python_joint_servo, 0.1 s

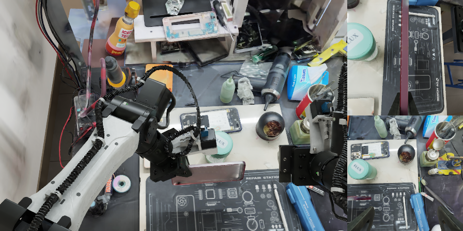R joints -5 63 63 -58 -1 -3, 275 -249 212, 54 -3 -84, -3 -100 2, 88. L joints -26 106 85 -63 36 57, 282 -22 131, -19 -56 -81, -97 0 23, 8. Camera 61 17 811, 47 -2 -88, -5 -100 0
right.servo_j([-0.084, 1.097, 1.108, -1.010, -0.014, -0.057])
right.gripper.move(0.088)
left.servo_j([-0.462, 1.850, 1.483, -1.099, 0.625, 1.001])
left.gripper.move(0.008)

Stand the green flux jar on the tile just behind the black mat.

right.servo_j([-0.080, 1.104, 1.117, -1.079, -0.037, -0.071])
left.servo_j([-0.492, 1.958, 1.557, -1.075, 0.639, 0.980])
left.gripper.move(0.000)
